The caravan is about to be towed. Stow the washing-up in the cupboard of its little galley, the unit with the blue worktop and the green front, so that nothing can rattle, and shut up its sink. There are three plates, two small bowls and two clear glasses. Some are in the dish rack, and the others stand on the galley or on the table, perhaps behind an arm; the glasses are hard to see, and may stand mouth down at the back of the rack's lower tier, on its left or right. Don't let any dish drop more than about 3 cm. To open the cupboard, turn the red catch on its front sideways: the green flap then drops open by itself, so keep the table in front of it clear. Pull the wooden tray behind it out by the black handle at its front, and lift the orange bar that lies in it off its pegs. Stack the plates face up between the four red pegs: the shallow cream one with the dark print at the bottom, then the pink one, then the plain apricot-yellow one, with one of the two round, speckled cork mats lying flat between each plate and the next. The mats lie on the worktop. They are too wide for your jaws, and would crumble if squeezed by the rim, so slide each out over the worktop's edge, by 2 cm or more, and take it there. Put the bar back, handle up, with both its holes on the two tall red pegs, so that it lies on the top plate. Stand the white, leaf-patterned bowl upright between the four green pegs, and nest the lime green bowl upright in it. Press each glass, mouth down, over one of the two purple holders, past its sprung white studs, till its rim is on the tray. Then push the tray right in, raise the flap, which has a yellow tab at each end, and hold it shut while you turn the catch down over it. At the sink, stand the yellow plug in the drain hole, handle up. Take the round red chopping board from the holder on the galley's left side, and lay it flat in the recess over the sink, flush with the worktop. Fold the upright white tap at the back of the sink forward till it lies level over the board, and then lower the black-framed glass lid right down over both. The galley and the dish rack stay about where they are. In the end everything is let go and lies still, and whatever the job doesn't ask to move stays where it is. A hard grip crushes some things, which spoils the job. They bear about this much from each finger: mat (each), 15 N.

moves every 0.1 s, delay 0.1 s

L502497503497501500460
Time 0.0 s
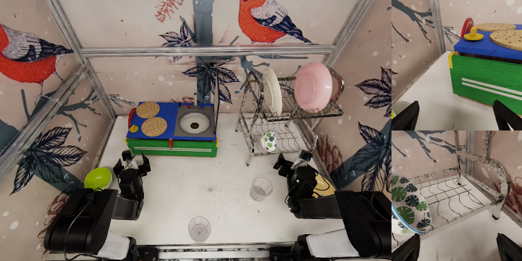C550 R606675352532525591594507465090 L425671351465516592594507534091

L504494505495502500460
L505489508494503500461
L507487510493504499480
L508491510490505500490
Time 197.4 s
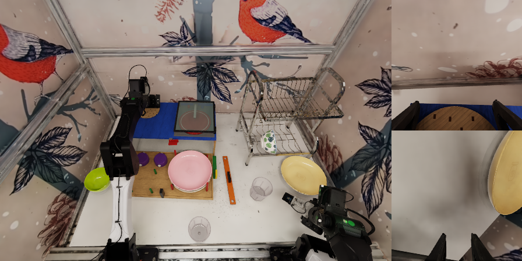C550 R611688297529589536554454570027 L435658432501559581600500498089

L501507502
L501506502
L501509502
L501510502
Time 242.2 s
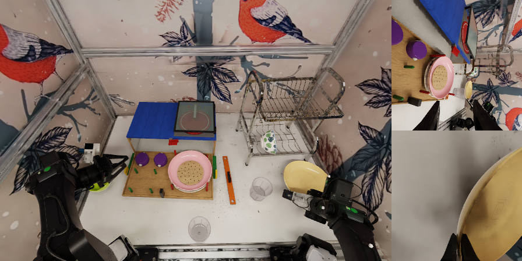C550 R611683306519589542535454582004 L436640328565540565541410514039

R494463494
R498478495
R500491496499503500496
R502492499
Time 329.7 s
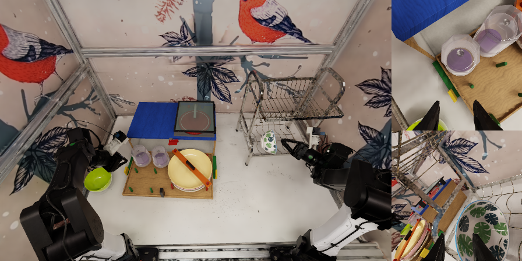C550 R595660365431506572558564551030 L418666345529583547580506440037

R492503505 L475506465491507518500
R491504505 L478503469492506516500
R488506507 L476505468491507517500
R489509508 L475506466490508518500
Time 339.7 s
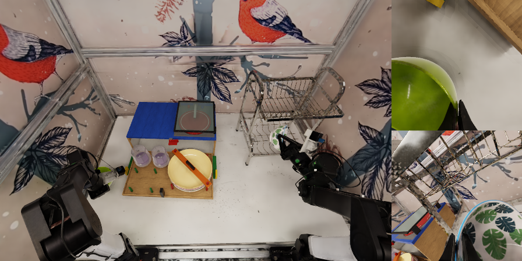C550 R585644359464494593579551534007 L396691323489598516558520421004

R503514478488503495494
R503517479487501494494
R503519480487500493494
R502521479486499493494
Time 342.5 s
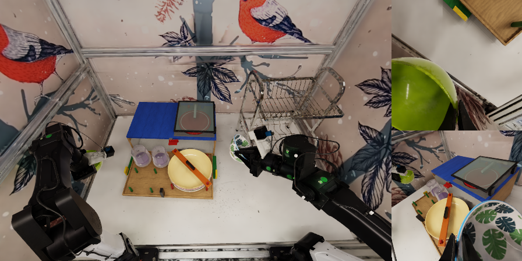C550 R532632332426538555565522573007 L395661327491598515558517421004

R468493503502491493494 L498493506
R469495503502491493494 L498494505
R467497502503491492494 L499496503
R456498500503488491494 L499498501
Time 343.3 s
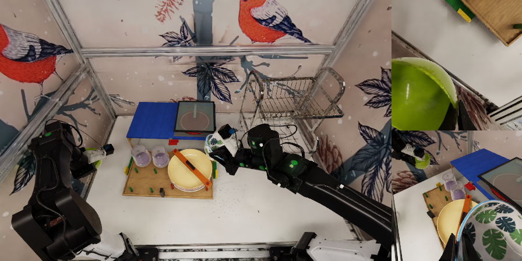C550 R511632330421546541551511585007 L394660329490598516558519421004

R466502499503491494494
R467504497504491494494
R466506497504491494494
R457507494505489493494
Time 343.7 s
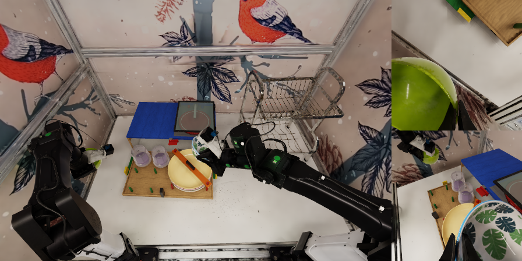C550 R500633328421550535543506590007 L394660329489598516558519421004

R467506496504491494494
R468509496504491494494
R467510495505491494494
R458511492506489494494
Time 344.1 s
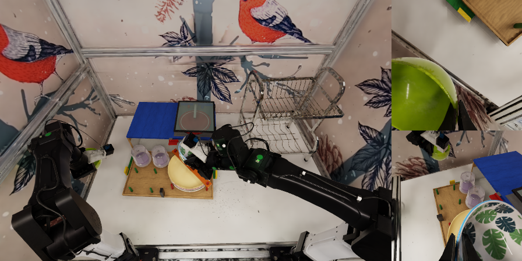C550 R488635325420554528533499594007 L394660329489598516558519421004

R467511493505491495494
R469513493505491495494
R468514494506491495494
R460515492507489495494
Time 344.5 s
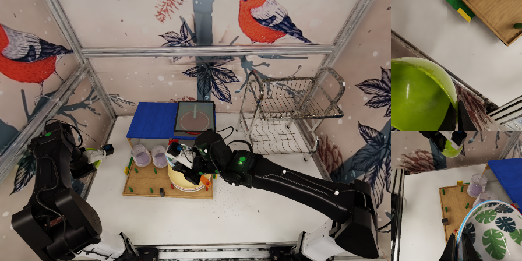C550 R480639321421556523524494597007 L394660329489598516558519421004

R468513492505491496494
R469516492505491496494
R468516492507491496494
R461518490508489496494
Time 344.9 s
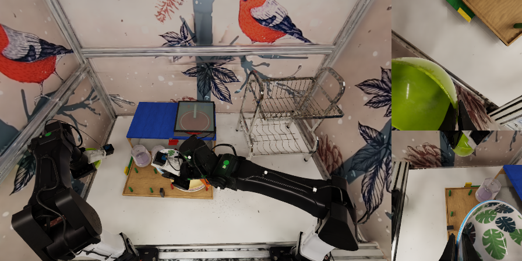C550 R470644317421559519515489598007 L394660329489598516558519421004

R468516492506491497494
R469520492507490497494
R469521494508490498494
R462523492509488499494
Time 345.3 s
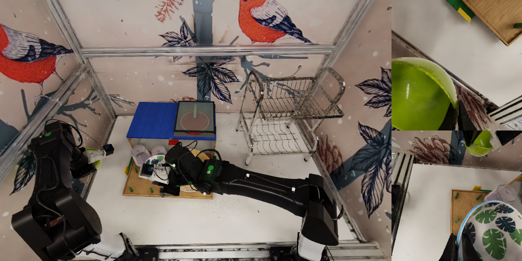C550 R462650313423562514505483598007 L394660329489598516558519421004

R469517493508490500494
R468520497507491499494
R468520502508491499494
R466520505508491499494
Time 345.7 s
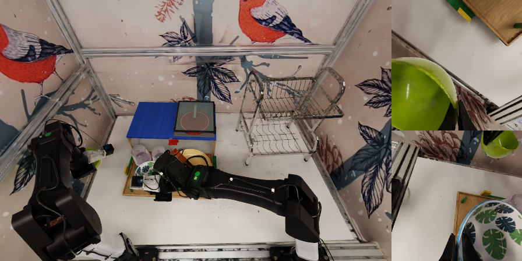C550 R453658310423563511495477597007 L394660329489598516558519421004

R471523507505493497494
R477522509503495495494
R481518511501496495494
R489515509501497495494
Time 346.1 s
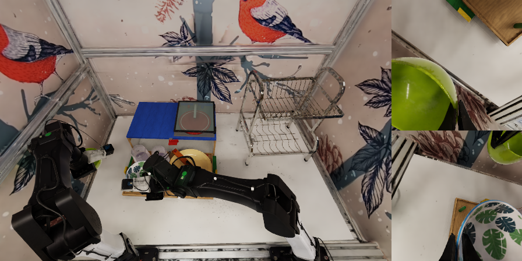C550 R445663312424564510489472595007 L394660329489598516558519421004

R493516509500498494494
R495518509499498494494
R495519510498499494494
R496520510498499494494
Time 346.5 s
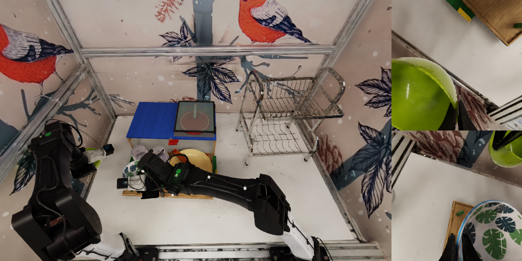C550 R441664314425565510487471595007 L394660329489598516558519421004

R497520509498499494494
R497518509498499494494
R497518510498499494494
R499516509498499495494
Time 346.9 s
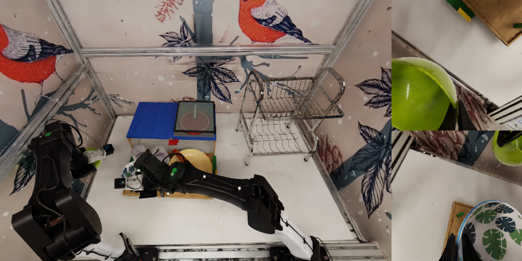C550 R439666315427568509485471595007 L394660329489598516558519421004

R501516508498499496494
R503515506498499496494
R502514506498499497494
R502513505498499497494
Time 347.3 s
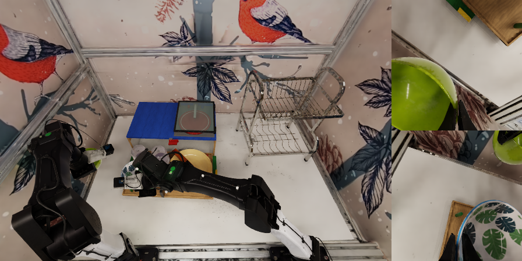C550 R439666315428569509485472595007 L394660329489598516558519421004

R501513505498499497494
R501512504
R501508502
R501503499
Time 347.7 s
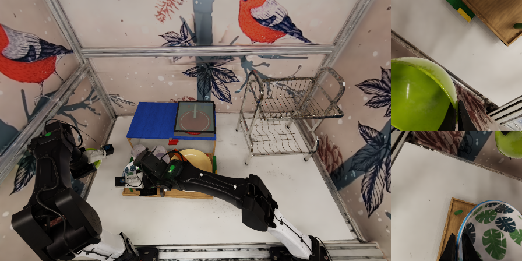C550 R439670317430571508484473595007 L394660329489598516558519421004

R499498497
R498496498
R499496499
R499498500
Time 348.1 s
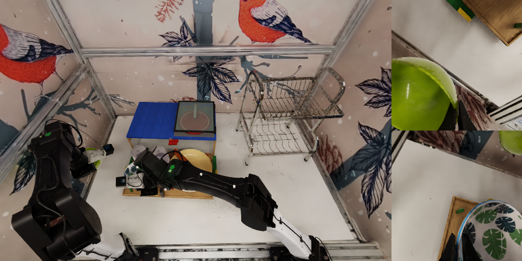C550 R440670317430571507483474595007 L394660329489598516558519421004

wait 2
R500504502502501500494
R500508504
R499513506503501499494
R500518507504501498494
R500524506504501497494
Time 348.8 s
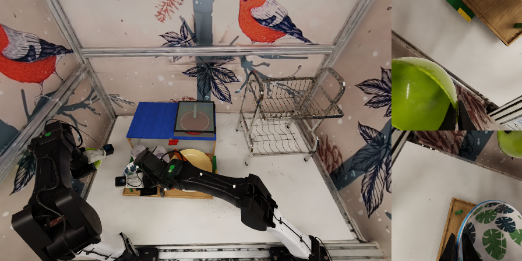C550 R439670317429570507483473595007 L394660329489598516558519421004

R501528505503502496494
R502525504502502496494
R502525504501502497494
R502522504501502497494
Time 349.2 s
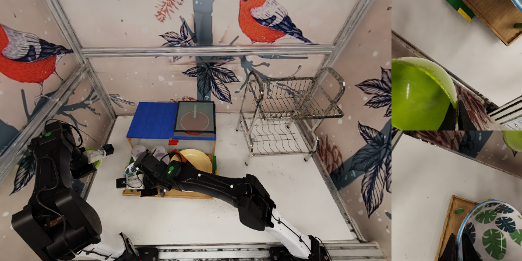C550 R439673318430571509482472594007 L394660329489598516558519421004

R502522504501502498494
R501523503501501497494
R502523504501501497494
R502523503501501497494
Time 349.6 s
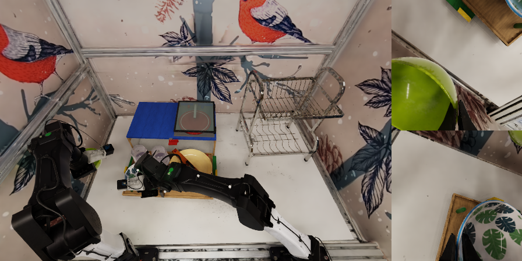C550 R439676318431572508482472594007 L394660329489598516558519421004

R501519503501502498494
R501515502
R502514503
R503514503501502498494
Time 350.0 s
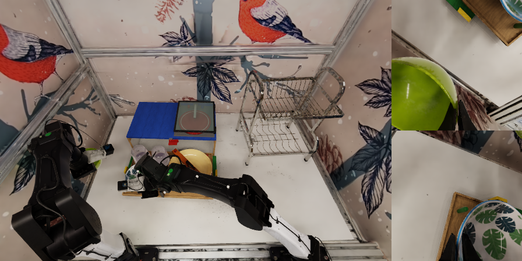C550 R439678318431572508482472594007 L394660329489598516558519421004

R503515503501502498494
R503514503501502498494
R503511502
R501506502
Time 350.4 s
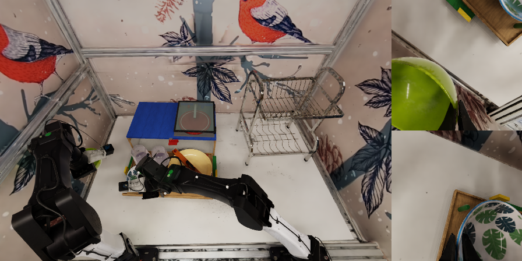C550 R439681319433573509482471594007 L394660329489598516558519421004

R500502501
hold
hold
hold
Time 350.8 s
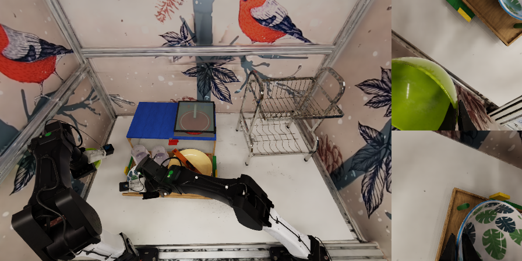C550 R439682319432573511483471594007 L394660329489598516558519421004

hold
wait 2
R500500500500500499518
R500500500500500499518
R500500500499500499514
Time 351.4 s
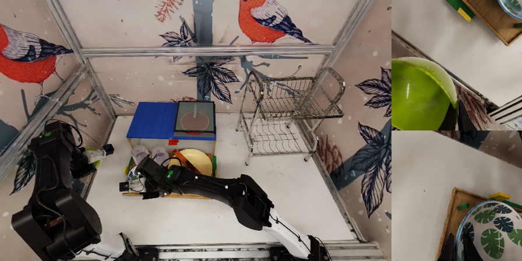C550 R439682319432573511483470594016 L394660329489598516558519421004

hold
R502502499
R503505498
R507497495
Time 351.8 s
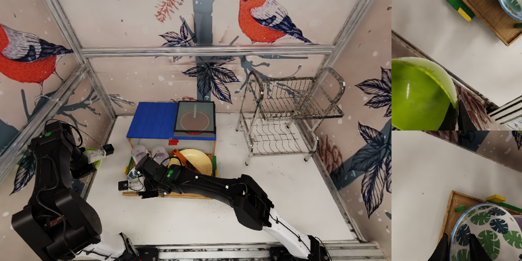C550 R439680319432572511483470594023 L394660329489598516558519421004

R510487492
R513476492
R516465492
R520453493
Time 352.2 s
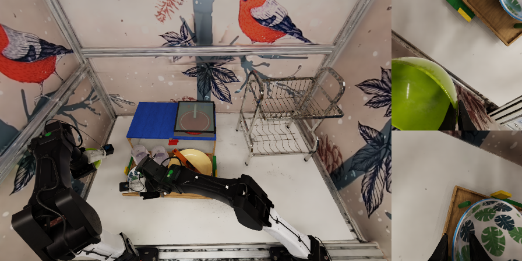C550 R441681319434575510482472594023 L394660329489598516558519421004

R522444493501501503500
R527443495497506506535
R531449497494512507535
R532458500490517508518
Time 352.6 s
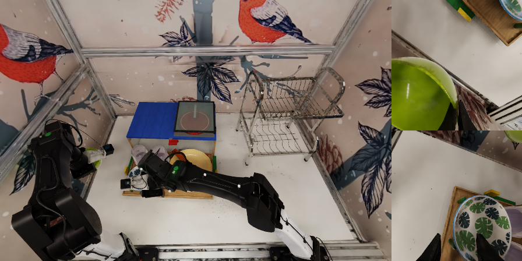C550 R446670316434574510484473595048 L394660329489598516558519421004

R528463505489521511500
R528466509488523513500
R528467510488524515500
R529465512488524517500
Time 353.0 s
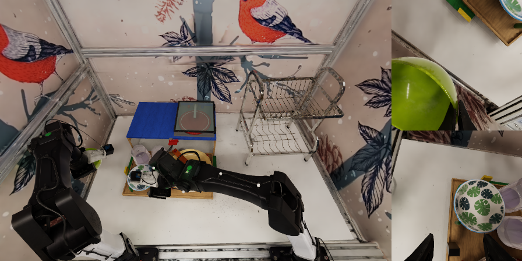C550 R456665316433573514503484599057 L394660329489598516558519421004

R529463513488524518500
R530463514489524519500
R531465514489523519500
R533468514489523520500
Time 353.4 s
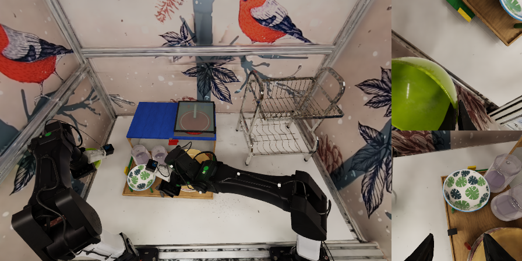C550 R466661319429568521526498597057 L394660329489598516558519421004

R534470515489522520500
R535472516489522520500
R535472516489522521500
R536475516489521521500
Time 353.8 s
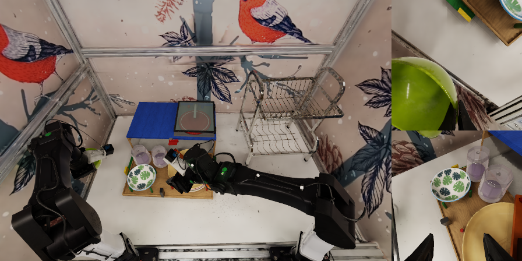C550 R479658324426561530548516586057 L394660329489598516558519421004

R537477515489521521500
R537479515490521521500
R537480513490520521500
R536482512490520521500
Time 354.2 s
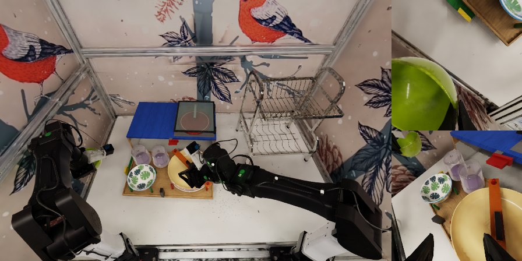C550 R490657328426555537560532573057 L394660329489598516558519421004

R536484513490520521500
R535486512490520521500
R535489511490520520500
R534490509490520520500
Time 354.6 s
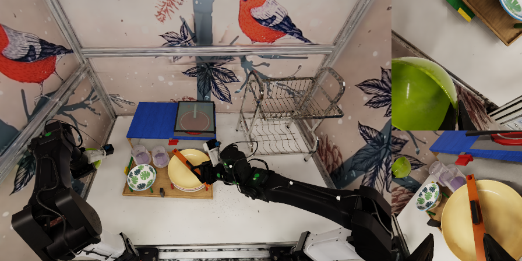C550 R503658332427550547568551552057 L394660329489598516558519421004

R534491509490520520500
R533493508490521520500
R533495508490521519500
R530496506491520518500 L514498496500506500497
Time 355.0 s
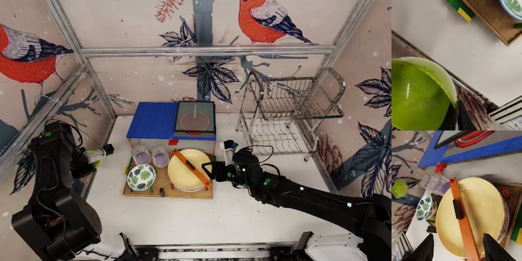C550 R512660334430547554569565533057 L394660329489598516558519421004

R528496506492519517500 L529497491501511499497
R523495505494516515500 L536496488501514499497
R523496504494516515500 L542495484500516498497
R524497503494516515500 L543497483500517496497
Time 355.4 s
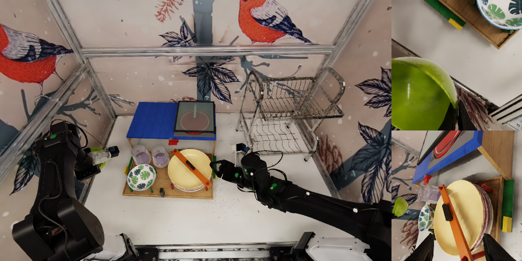C550 R519662335434546560564575513057 L401657327489598519551522417004

R523497503495515513500 L541500483498516495497
R524499503494516514500 L543505481497517494497
R524500502494517515500 L545508482497519494497
R521500501495514513500 L538510483497516494497
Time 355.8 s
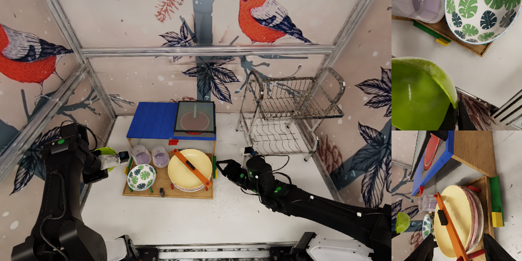C550 R525665336439545565558582497057 L412655324494597522536523410004

R522500501495515513500 L539512484497516494497
R522500501496516514500 L539514485497516494497
R521500500497515513500 L537515487497514494497
R521501500496515512500 L534514491498511495497
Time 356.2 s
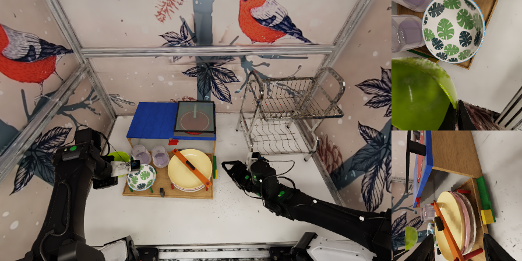C550 R530668335443546569548586483057 L424658320500598521521521404004

R520499501497515512500 L529513494498507496497
R520499501497514512500 L527513497498505496497
R517500500498512510500 L520511498498502497497
R516499500499511509500 L516510499499499497497
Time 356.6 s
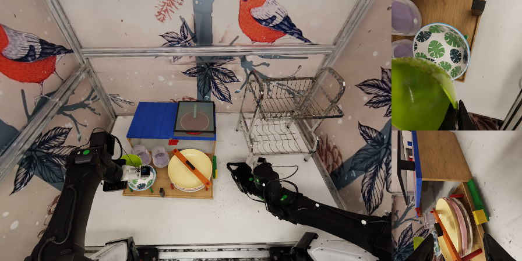C550 R535670335448546572538588471057 L432660319504598520511519403004

R514498500499510508500 L514510499499498497497
R514498500500509507500 L513510498499498498497
R514498500500509507500 L512509499499498498497
R514500500500508506500 L511508499498498498497
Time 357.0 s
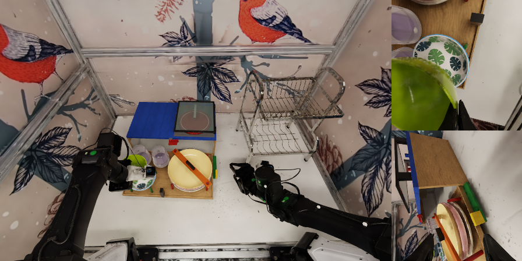C550 R537671335451546574531589465057 L437662319506598520511520403004

R514500500500508506500 L510508499498498499497
R513498500500508506500 L509509498498498499497
R510497499501506505500 L506509497498498499497
R508496499502505504500 L502509497497497500497
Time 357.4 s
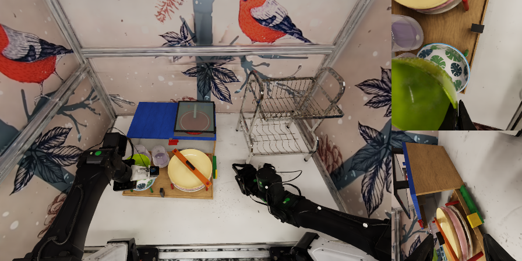C550 R540673335453547575525588460057 L440662320507598521511520403004

R507497499503504502500 L501507497498498500497
R507497499503503501500 L501507497
R506496499503503501500 L501507497
R506496499503502501500 L501507496
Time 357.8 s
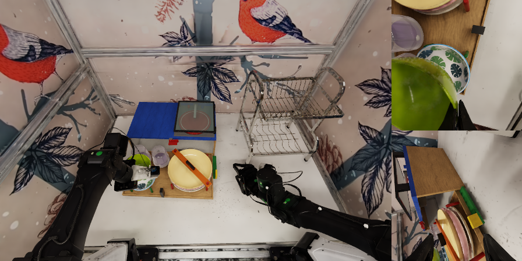C550 R540673335454547576523589460057 L440663320507598521512520403004

R504496500503502501500 L500505496
R502498500 L500503498
hold
hold
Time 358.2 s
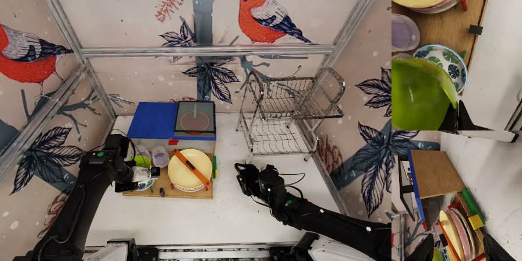C550 R542672335455544578522590461057 L440664319506598520513519403004

hold
hold
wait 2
L501506499
L502512498
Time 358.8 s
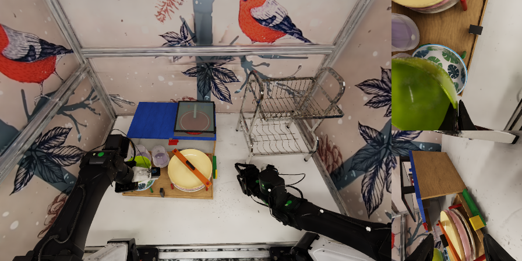C550 R542672335456544578521590462057 L440665319506598519513519403004

L502517497
L502516499
L501513502
L501513504
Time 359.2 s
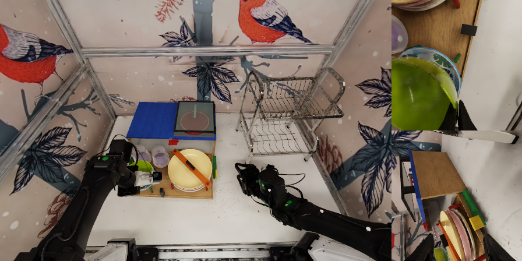C550 R542672335456544578521590462057 L441671317507598517512516402004

L500512505
L500510505
L500508505
L500504505
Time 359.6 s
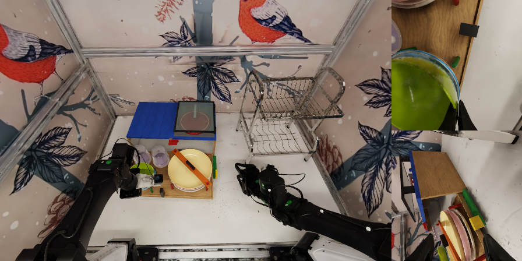C550 R542672335456544578521590462057 L441675318506598518512517402004

L500505504
L500506503
L500509502
L500508501
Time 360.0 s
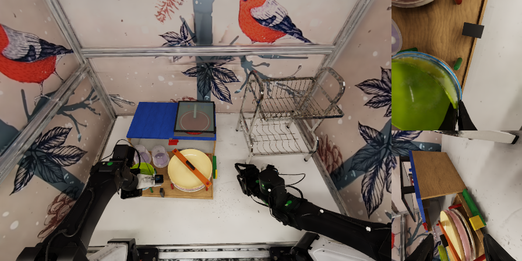C550 R542672335456544578521590462057 L441677318506598519513518403004

L500505502
L500503501
L500502501
hold
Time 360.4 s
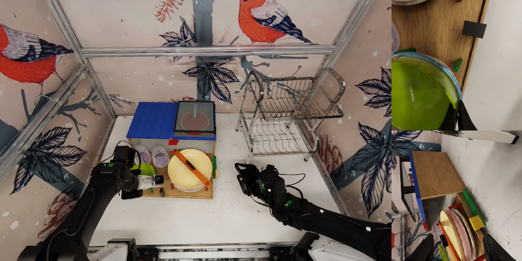C550 R542672335456544578521590462057 L441678318506598520513519403004

hold
hold
L500501500499499500514
L500501500499499500513
L500501500499499500510
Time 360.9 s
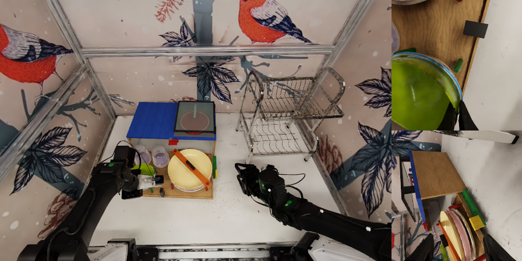C550 R542672335456544578521590462057 L441678319506598520513519403011

hold
hold
hold
L500490497
